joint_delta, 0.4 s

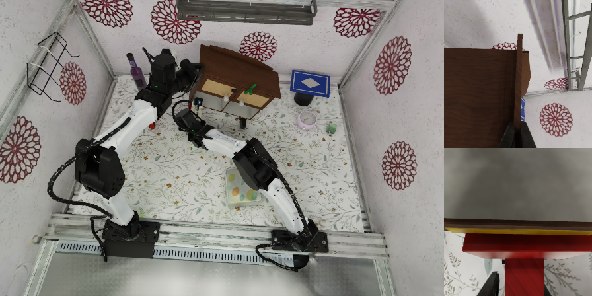R joints 48 145 113 -10 23 47, 476 142 46, 77 26 -58, 4 -93 -37, 30. L joints -19 103 89 0 13 -67, 512 80 313, 81 -53 -25, 0 -42 91, 6. Camera -122 -21 935, 46 1 -89, 5 -100 1

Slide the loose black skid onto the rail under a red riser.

R484503498526499492515 L497498496498508493494
